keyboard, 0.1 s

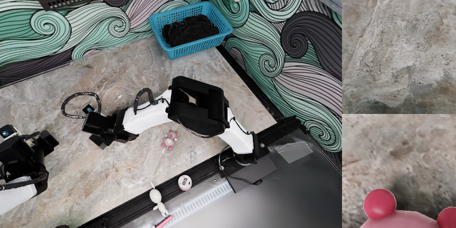R -255 677 284, -49 78 39, 60 -2 80, 94. L -494 630 211, -58 53 62, 74 2 67, 94. Camera 700, 0 89 46, 100 0 0

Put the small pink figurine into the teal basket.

-
